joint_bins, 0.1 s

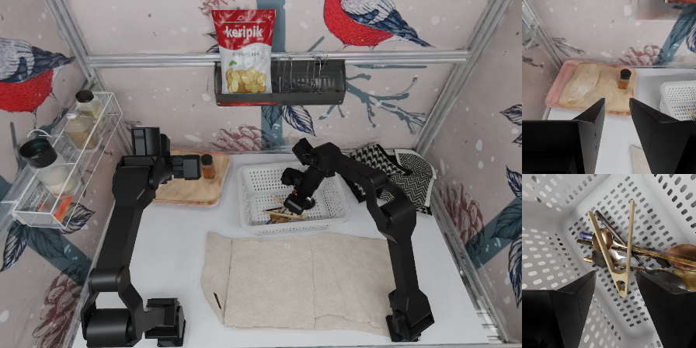R joints 28 126 102 -60 -19 -31, 369 -49 69, -6 34 -94, 85 -47 -23, 47. L joints 0 70 75 -44 -1 0, 354 309 293, 77 2 -64, 2 -100 -1, 28. Camera -199 71 899, 65 -1 -76, -2 -100 0

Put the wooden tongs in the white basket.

127 125 127 129 129 129 139 128 128 128 128 128 128 84
